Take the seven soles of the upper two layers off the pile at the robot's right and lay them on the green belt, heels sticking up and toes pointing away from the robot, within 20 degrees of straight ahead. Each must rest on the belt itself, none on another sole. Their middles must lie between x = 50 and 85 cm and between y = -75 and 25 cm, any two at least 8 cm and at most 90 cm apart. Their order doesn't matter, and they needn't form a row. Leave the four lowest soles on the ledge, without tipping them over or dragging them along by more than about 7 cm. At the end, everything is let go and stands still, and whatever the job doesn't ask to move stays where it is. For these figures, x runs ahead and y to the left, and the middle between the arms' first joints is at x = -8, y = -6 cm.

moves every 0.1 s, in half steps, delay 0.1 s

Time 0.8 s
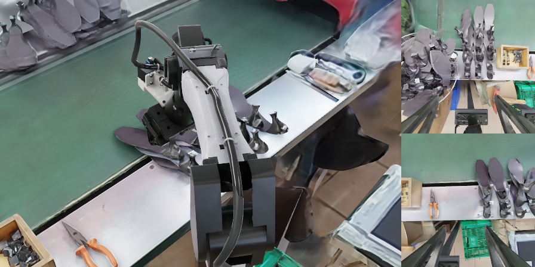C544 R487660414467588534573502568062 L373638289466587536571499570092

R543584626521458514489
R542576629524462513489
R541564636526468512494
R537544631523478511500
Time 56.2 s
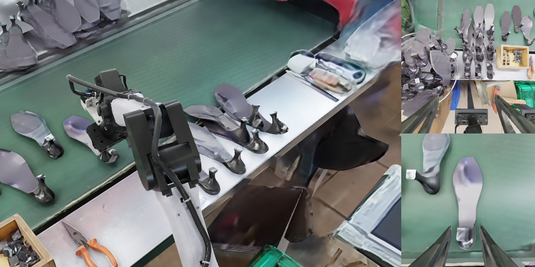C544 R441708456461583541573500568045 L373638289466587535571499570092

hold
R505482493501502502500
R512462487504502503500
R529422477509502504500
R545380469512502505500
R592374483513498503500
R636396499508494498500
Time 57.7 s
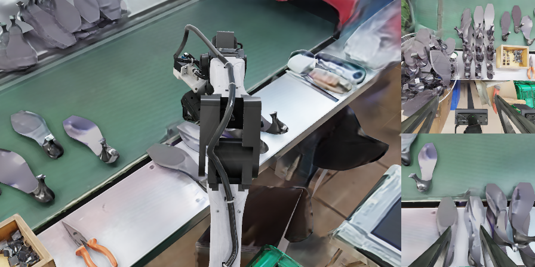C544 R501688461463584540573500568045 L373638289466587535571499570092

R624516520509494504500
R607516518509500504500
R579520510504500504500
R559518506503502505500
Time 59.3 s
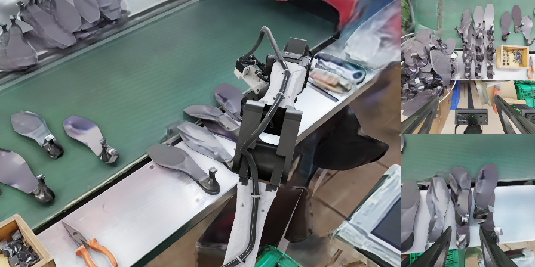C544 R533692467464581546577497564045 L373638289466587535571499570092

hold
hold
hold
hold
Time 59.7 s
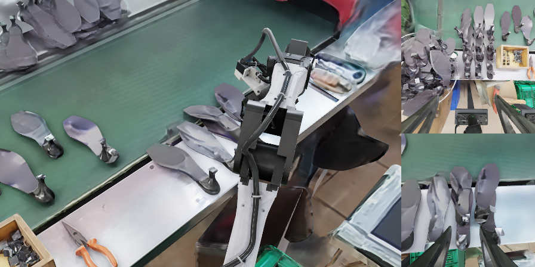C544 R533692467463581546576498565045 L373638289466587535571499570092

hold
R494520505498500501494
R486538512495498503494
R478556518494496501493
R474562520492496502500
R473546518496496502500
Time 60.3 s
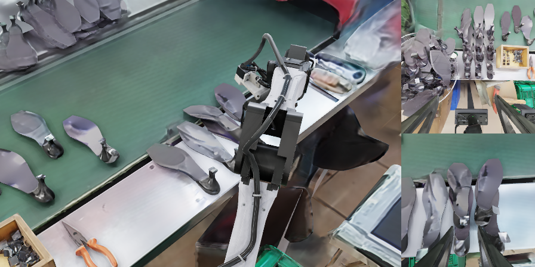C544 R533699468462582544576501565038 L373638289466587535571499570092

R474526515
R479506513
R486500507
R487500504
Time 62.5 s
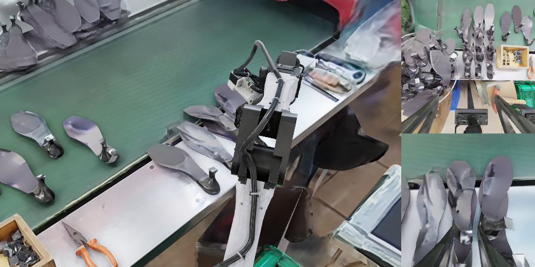C544 R530704470461582542575502566037 L373638289466587535571499570092

hold
hold
R502498499499500498463
R502498499499500498463
R503498501499500498486
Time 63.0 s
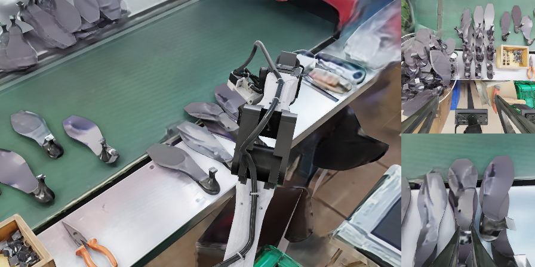C544 R529704470460582542575502566015 L373638289466587535571499570092

R503498501499500498486
R503498501499500498486
R502478504503500496490
R500456504507500496490
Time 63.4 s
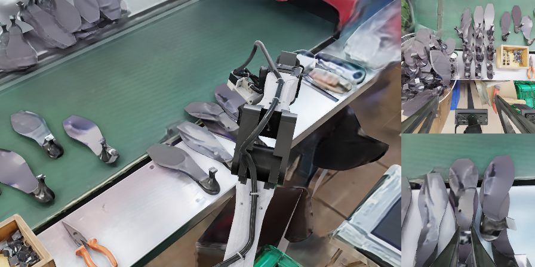C544 R529703470460582541575503566015 L373638289466587535571499570092

R491418509517498494490
R486380512523498493490
R437374516523498493490
R390380522521498496490
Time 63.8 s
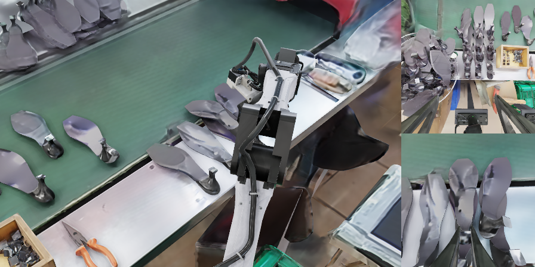C544 R529700470463582543575499566014 L373638289466587535571499570092

R342416523514498502490
R319456519505502506490
R323482513501506511490
R335484514501512511490
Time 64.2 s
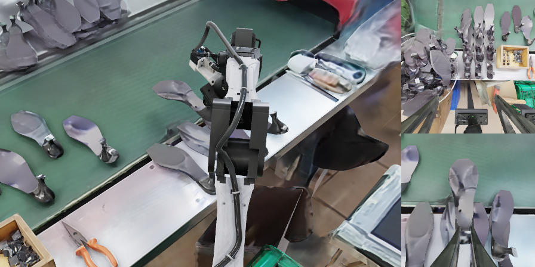C544 R503691475462580547572493569014 L373638289466587535571499570092

R343476516506514513490
R344476520507516514490
R346498514503516514490
R350516517501516515490
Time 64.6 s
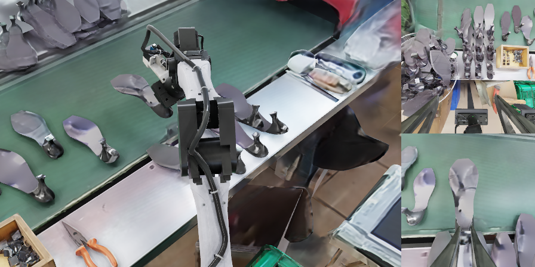C544 R475690478460576551573493568014 L373638289466587535571499570092

R384548522497516513490
R419572521494514510490
R460570518492512506490
R485552519495508503490
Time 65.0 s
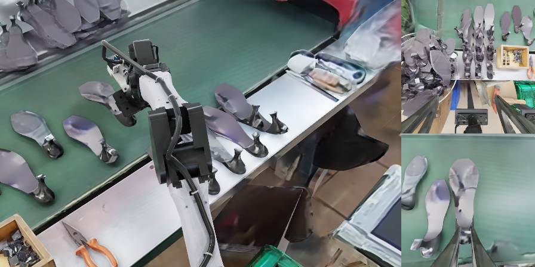C544 R453701478458576549575499566014 L373638289466587535571499570092

R495526521499506503490
R496508518
R496500515
R498502514
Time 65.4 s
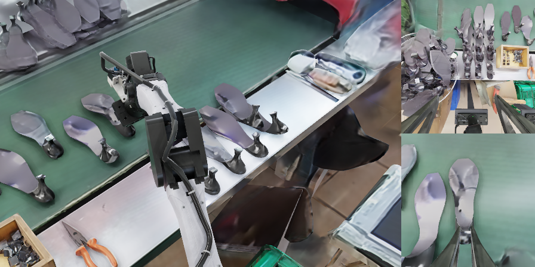C544 R453708479460578548577501564014 L373638289466587535571499570092

R497502513
R501502511
R500500509
R500500509
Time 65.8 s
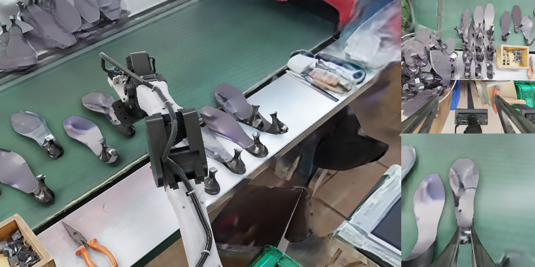C544 R452709479460578548577500564014 L373638289466587535571499570092

R500500509
R500498509
R501502506
R500500504
R499496503
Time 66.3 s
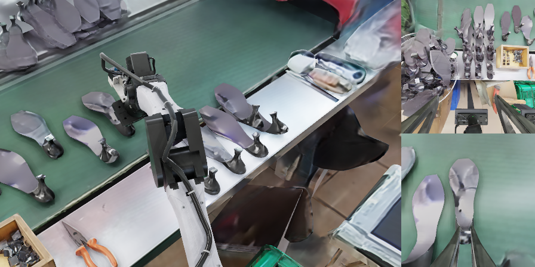C544 R452709480459577549578500563014 L373638289466587535571499570092

R499494503
R499496503
R499496503
R498496501
R498496501
R498494501
R498496501
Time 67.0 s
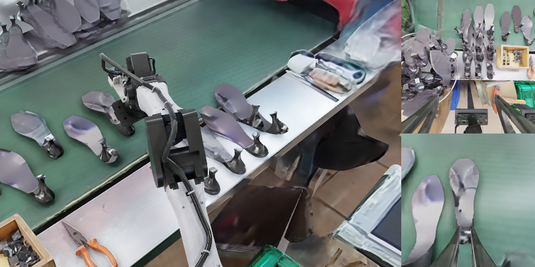C544 R452709480459577549578501563014 L373638289466587535571499570092

R498496501
hold
hold
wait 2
R500500500497500499533
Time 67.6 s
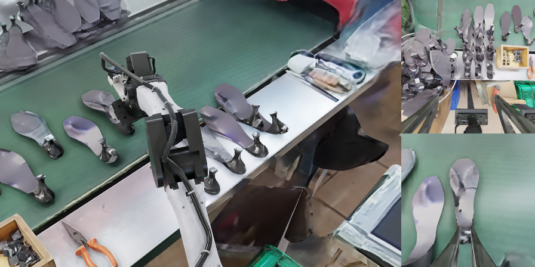C544 R452708481459576550578500563014 L373638289466587535571499570092

R502502499497500499533
R501502497497500499523
R502510495
R502510495
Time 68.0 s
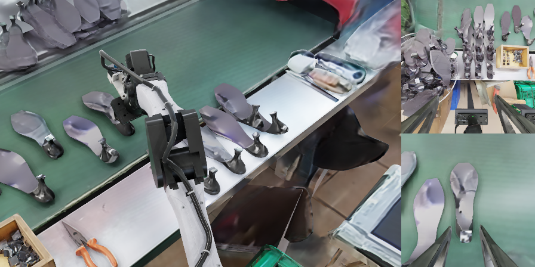C544 R452707481459576550578500563046 L373638289466587535571499570092

R501508497
R505484493500500500500
R512460487
R533416477505504502500
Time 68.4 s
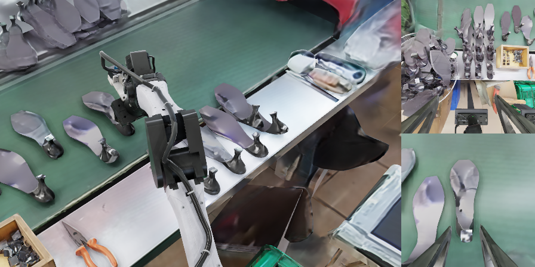C544 R452708481459577549578501563046 L373638289466587535571499570092

R550372466508506503500
R605356481510516502500
R649362499511524499500
R684410502503530496500
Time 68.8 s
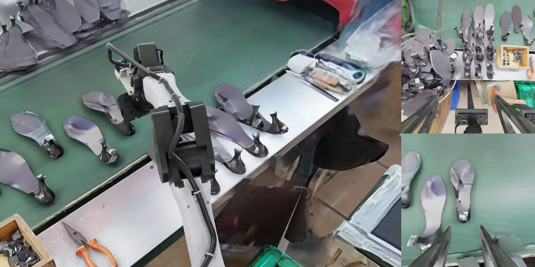C544 R461698477462578550580501559046 L373638289466587535571499570092

R694460499495530494500
R687484494491530496500
R678480494495528494500
R674474495499526494500
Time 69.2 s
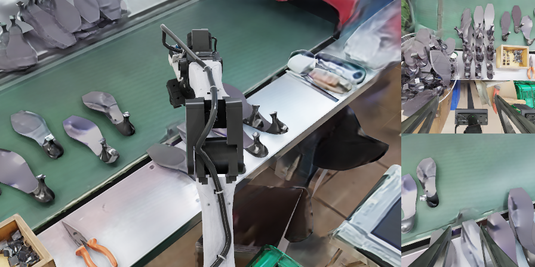C544 R494693479473580553591503542046 L373638289466587535571499570092

R674472500502526495500
R659472505505524493500
R641480510506520495500
R606502505502514495500
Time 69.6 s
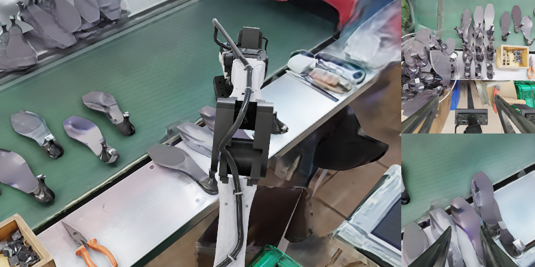C544 R523690479484581557597502525046 L373638289466587535571499570092

R580520503500510496500
R554518500500506496500
R541508502
R531498504502502495500
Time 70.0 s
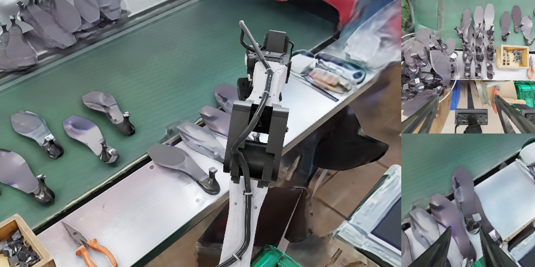C544 R535693479488581557598502517046 L373638289466587535571499570092

R530496505504502496500
R521496501
R513498500
R508500498
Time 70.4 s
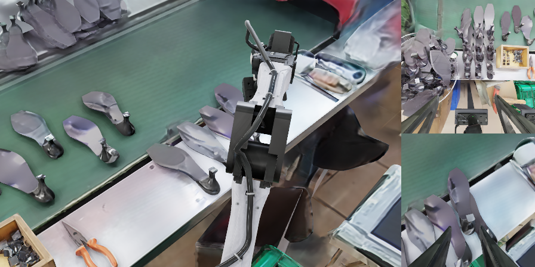C544 R538692480489581558599502516046 L373638289466587535571499570092

R508500498
R508500498
R508500498
R507502496
R505502497
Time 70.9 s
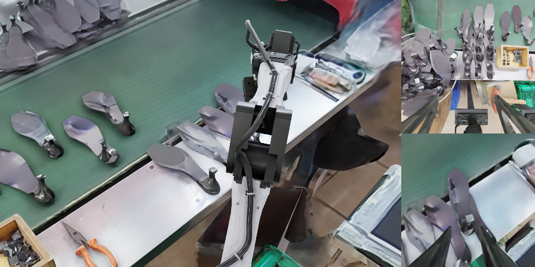C544 R539692480490580559599501516046 L373638289466587535571499570092

R503504496
R502504495
R500504496
hold
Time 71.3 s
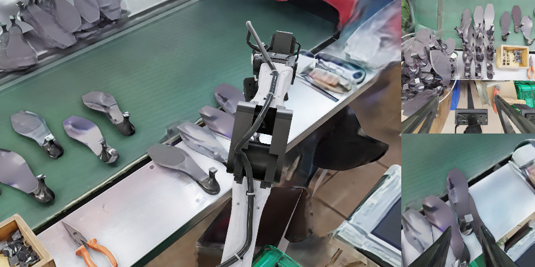C544 R539693480490581558599501517046 L373638289466587535571499570092

R502494499
R500492500
R500494500
R500492500
R500492500
R500492500
R500492500
R500492500
R500494500
R500494500
R500494500
R500494500
R500494500
R498512510498498501493
R496532520498498501493
R496546531498496501493
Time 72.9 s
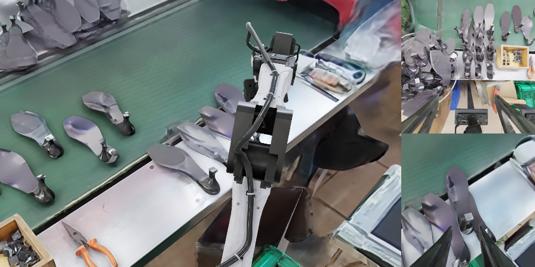C544 R539693480490581558599500516041 L373638289466587535571499570092

R491576536
R489586528492496502500
R489578519492496502500
R492550515
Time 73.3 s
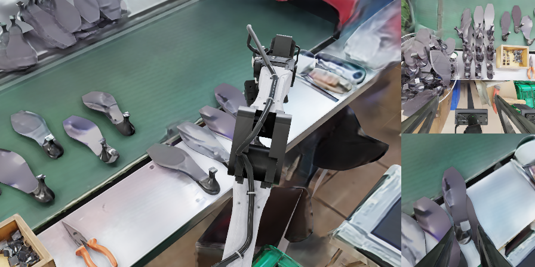C544 R540698483490581558599500516037 L373638289466587535571499570092

R490530512
R489526510
R489528510
R491528509
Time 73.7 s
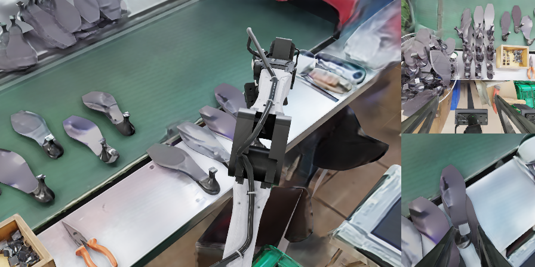C544 R540700484490581558599500516037 L373638289466587535571499570092

R489528510
R488532504
R489526501
R489512501
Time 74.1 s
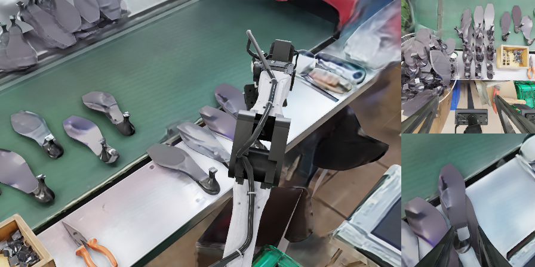C544 R540703485490581557599500517037 L373638289466587535571499570092

R494500501
R498496501
hold
hold
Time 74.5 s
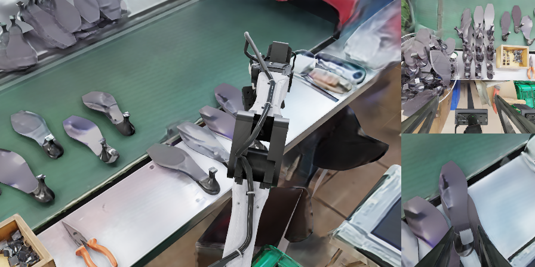C544 R539704485489582556598501518037 L373638289466587535571499570092

R500498500500500500464
R500498500500500500464
R501498502500500500483
R501498502500500500484
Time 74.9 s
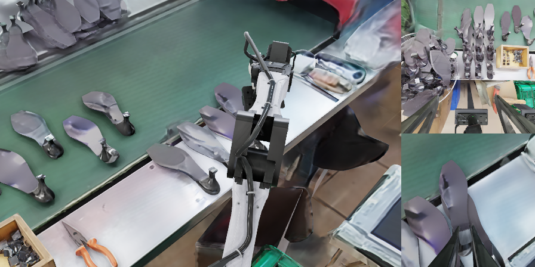C544 R539703485489582556598501518017 L373638289466587535571499570092

R501500502500500500484
R500478500504500500490
R498458501508500498490
R490420503514498497490
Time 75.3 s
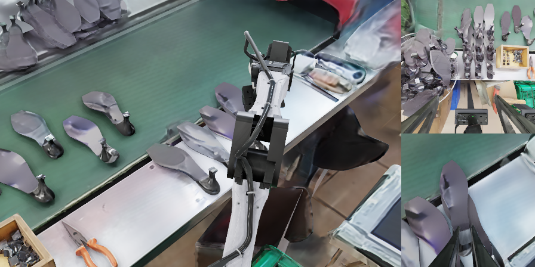C544 R539703486489581557598500518017 L373638289466587535571499570092

R482384500518498496490
R435376504519492497490
R387382507519488497490
R344418506513484500490
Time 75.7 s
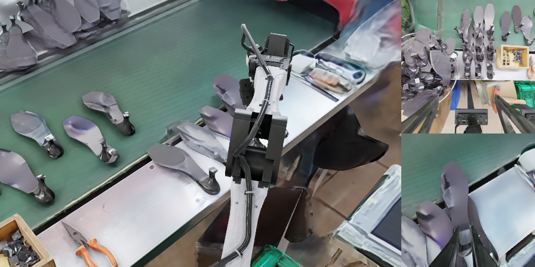C544 R533693487488578561598497522017 L373638289466587535571499570092

R324454506506484504490
R326478502503486505490
R340482502504490504490
R354496504504492504490
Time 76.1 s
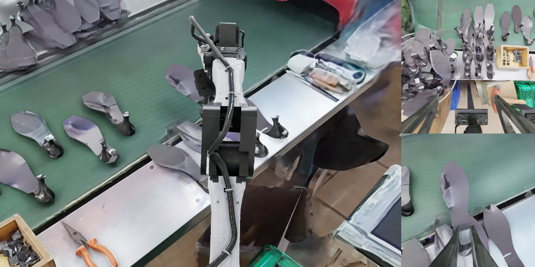C544 R504690489479576562594497535017 L373638289466587535571499570092

R360514503502494504490
R394546504497498504490
R428576507494502501490
R470580506491506500490
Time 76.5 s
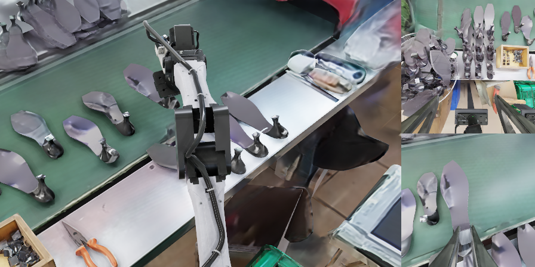C544 R479694489472575560590498544017 L373638289466587535571499570092

R492566506491508500490
R505536511496508500490
R506514513500508500490
R508506512501508502490
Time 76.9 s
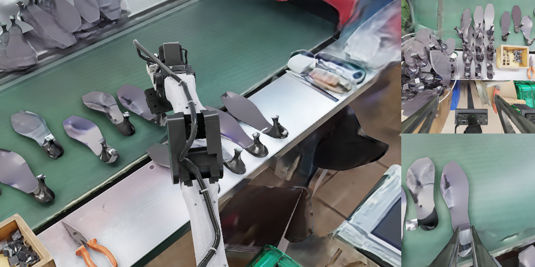C544 R475707489473579555590500544017 L373638289466587535571499570092

R509506509500508500490
R511504508500508500490
R512500505500506500490
R511496504501506502490
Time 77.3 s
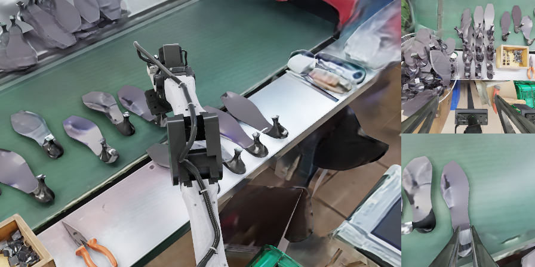C544 R475708489473579555590500544017 L373638289466587535571499570092

R509494504501506502490
R509496504501506502490
R511496504501506502490
R508496503
R505498502
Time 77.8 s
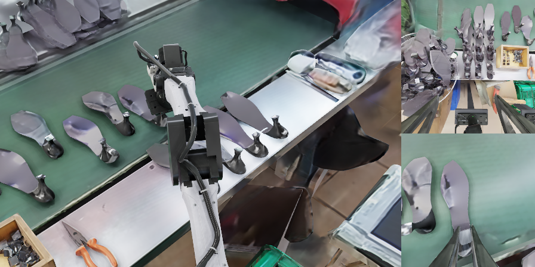C544 R475708490473578556590500543016 L373638289466587535571499570092

R504500498
hold
hold
hold
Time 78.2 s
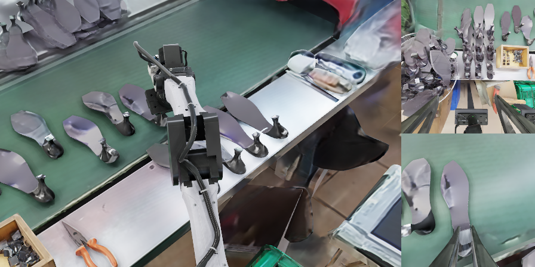C544 R475708490474578556591501542016 L373638289466587535571499570092

R502496499
R502494499
R499494498
R501494497
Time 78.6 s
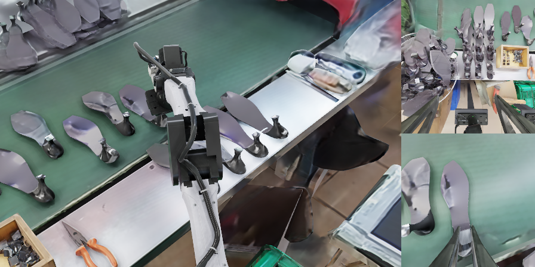C544 R475709490474578556591501542016 L373638289466587535571499570092

R501494497
R501494497
R502494499
R500494500
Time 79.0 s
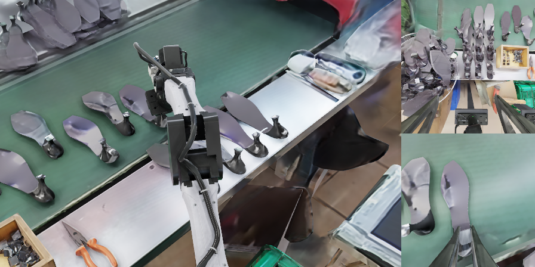C544 R475709490474578556591501542016 L373638289466587535571499570092

R500494500
R500494500
R500494500
R500494500
R500494500
R501494502
R501494502
R499494503502500499531
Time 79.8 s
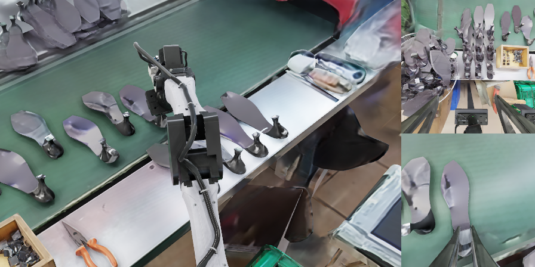C544 R475709489474579556591501542016 L373638289466587535571499570092

R499494503502500499531
R500494504502500499522
R498492505
R497492508
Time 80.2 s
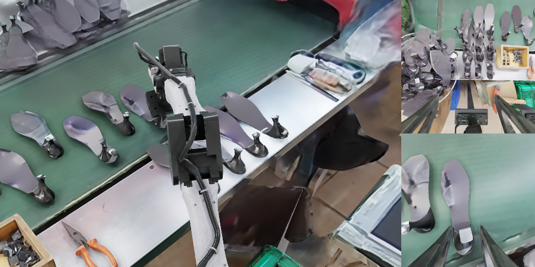C544 R476709489474580555591501542046 L373638289466587535571499570092

R499494507
R505480497
R513468485500502500500
R526422467503504501505
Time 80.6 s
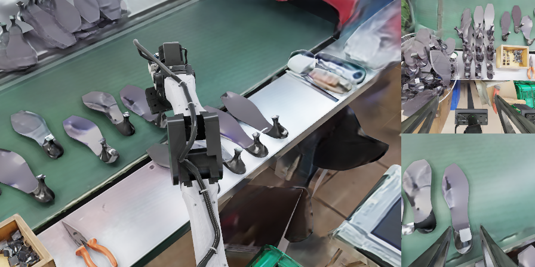C544 R476707489474579556591500541046 L373638289466587535571499570092

R541378453505506502505
R555366439507508501508
R561380425504508500505
R552430425497508499505
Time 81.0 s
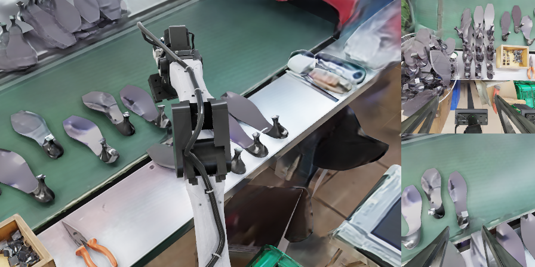C544 R481687481475577559592499539054 L373638289466587535571499570092

R539470436493506499500
R528504448491504500500
R523516457490502498500
R518516469491502500500
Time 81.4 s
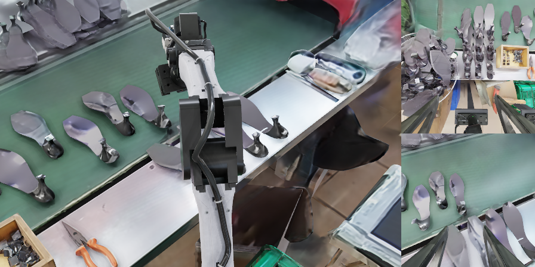C544 R487676472477576561593499536057 L373638289466587535571499570092

R514508475
R510510479
R507514483
R506518486
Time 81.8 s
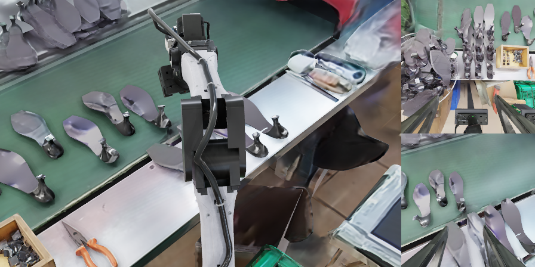C544 R488675470478576561593499536057 L373638289466587535571499570092

R506522486493500499500
R506522486493500499500
R506522486493500499500
R504518491
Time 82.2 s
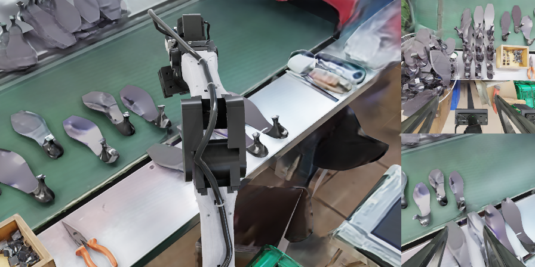C544 R489676470478577560593499536057 L373638289466587535571499570092

R504508494
hold
hold
hold
